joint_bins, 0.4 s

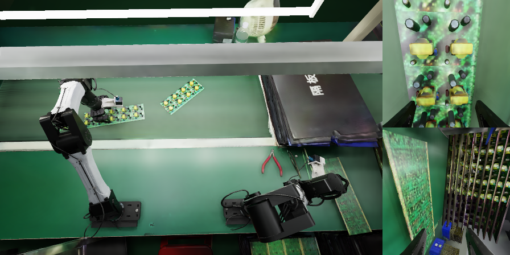R joints -72 71 13 36 10 -87, 77 -603 110, 12 -93 -36, 4 -35 93, 51. L joints 15 137 115 -73 10 96, 436 359 28, -3 -18 -98, -99 -15 6, 77. Camera 0 -38 859, 40 -1 -92, -2 -100 0

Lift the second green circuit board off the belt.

130 113 135 102 131 130 140 127 129 119 139 128 127 210
